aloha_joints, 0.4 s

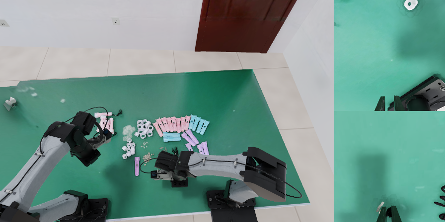R joints 67 86 44 -43 0 -22, 96 -86 32, 3 8 -100, 100 -3 3, 8. L joints -17 70 59 -79 0 28, 171 255 145, -1 0 -100, -71 -70 1, 12. Camera -85 -31 900, 52 -3 -85, -7 -100 0
[-0.304, 1.220, 1.024, -1.385, 0.001, 0.483, 0.13, 1.166, 1.496, 0.765, -0.755, -0.002, -0.382, 0.08]

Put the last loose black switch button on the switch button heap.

[-0.304, 1.220, 1.024, -1.385, 0.001, 0.483, 0.13, 1.162, 1.450, 0.763, -0.757, -0.004, -0.377, 0.01]
